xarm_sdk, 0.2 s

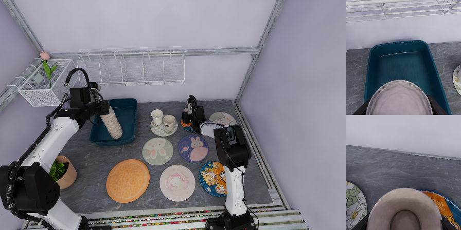R 589 -190 77, 84 16 -51, 19 -98 0, 70. L 512 265 258, 81 -6 -58, -7 -100 0, 57. Camera -63 -49 818, 65 -4 -76, -6 -100 0
right.set_servo_cartesian([588.7, -189.8, 76.8, -180.0, -59.3, 10.9])
right.set_gripper_position(644)
left.set_servo_cartesian([512.2, 265.0, 257.9, -179.8, -54.6, -4.2])
left.set_gripper_position(527)

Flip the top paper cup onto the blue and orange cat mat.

right.set_servo_cartesian([587.0, -189.7, 73.6, -179.4, -57.9, 10.3])
right.set_gripper_position(798)
left.set_servo_cartesian([508.4, 263.9, 259.8, -180.0, -54.5, -4.2])
left.set_gripper_position(462)
